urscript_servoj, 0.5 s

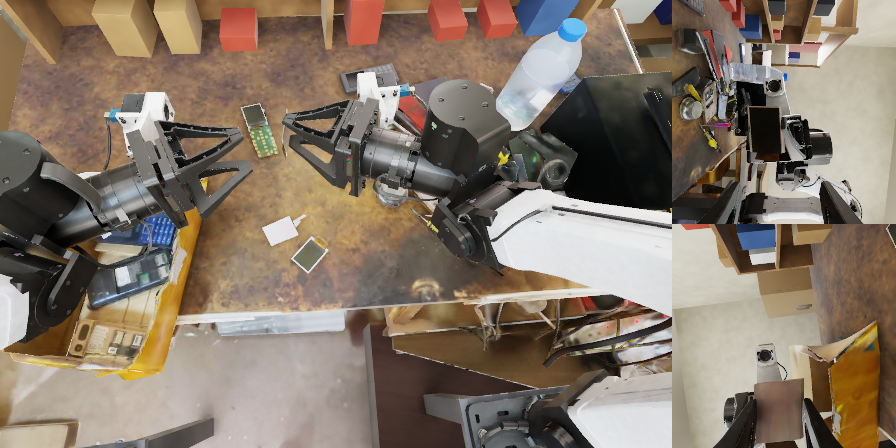R joints 27 96 43 44 -36 91, 357 -19 194, 44 89 -12, -15 -6 -99, 34. L joints -22 90 35 53 48 -90, 322 48 212, 34 -94 -3, 4 -1 100, 57. Camera 86 -17 590, 36 -8 -93, -11 -99 4
servoj([0.4687, 1.6693, 0.7444, 0.7739, -0.6347, 1.5823]) # right
rq_move(163) # right
servoj([-0.3758, 1.5697, 0.6024, 0.9257, 0.8428, -1.5765]) # left
rq_move(101) # left

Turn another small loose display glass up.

servoj([0.4672, 1.7125, 0.7301, 0.9691, -0.6991, 1.5688]) # right
rq_move(171) # right
servoj([-0.4084, 1.6220, 0.6309, 0.9735, 0.8101, -1.5831]) # left
rq_move(100) # left
